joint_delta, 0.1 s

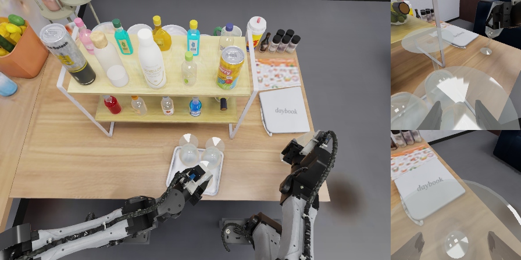R joints -32 57 24 0 0 0, 270 -399 141, 71 -45 -54, -54 -84 0, 76. L joints -69 61 19 20 -21 -9, 174 -57 162, 64 -69 -34, -73 -69 2, 40. Camera 46 -16 828, 38 -1 -93, 1 -100 2

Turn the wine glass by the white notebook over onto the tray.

R498495505490495496493 L489480482476489494502
